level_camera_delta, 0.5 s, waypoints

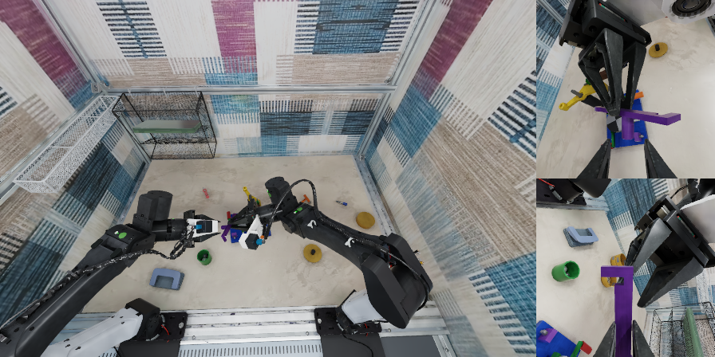R -115 577 282, -95 28 -14, -31 -87 38, 13. L -163 574 268, 78 55 30, 6 41 -91, 30. Camera 794, -1 78 62, 100 1 0

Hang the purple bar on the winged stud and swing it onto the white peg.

R500500500500500500487 L510505505499500499499
